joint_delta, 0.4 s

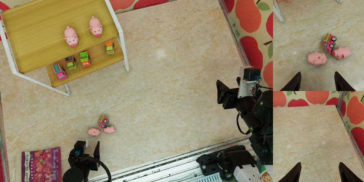R joints -9 46 34 -22 0 -1, 282 -347 184, 81 -13 -57, -15 -99 1, 70. L joints -33 39 5 -5 -7 -7, 210 195 54, 72 -30 -62, -38 -92 1, 60. Camera 235 -2 769, 18 -5 -98, -27 -96 0

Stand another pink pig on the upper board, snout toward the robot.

R499496497496496498500 L507508499514509507501
